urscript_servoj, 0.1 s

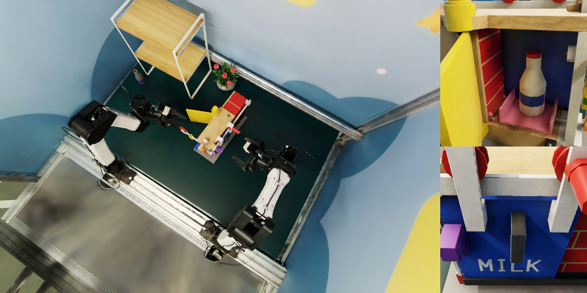R joints -4 112 85 -64 -72 -91, 375 -171 174, 6 94 -34, 100 -6 1, 91. L joints -3 111 36 75 70 3, 354 126 133, 27 -96 0, -96 -27 -2, 31. Camera 183 -180 1007, 18 11 -98, 53 -84 1
servoj([-0.0622, 1.9574, 1.4843, -1.1109, -1.2504, -1.5944]) # right
rq_move(2) # right
servoj([-0.0454, 1.9355, 0.6238, 1.3018, 1.2272, 0.0510]) # left
rq_move(169) # left

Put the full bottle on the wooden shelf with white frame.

rq_move(0) # right
servoj([-0.1233, 1.9844, 0.7179, 1.2527, 1.1390, 0.0102]) # left
rq_move(166) # left
